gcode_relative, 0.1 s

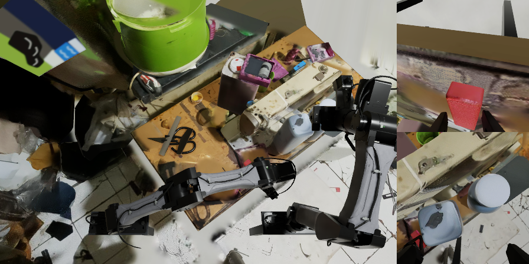R 277 -354 313, 51 0 -86, -1 -100 0, 92. L 198 -178 20, 43 -2 -90, -55 78 -28, 37. Camera -74 31 1054, 38 -1 -93, 0 -100 1

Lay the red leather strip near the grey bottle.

T2 G91 G1 X-0.8 Y1.2 Z3.6 A0.1 B0.1 C-0.1 S37.8
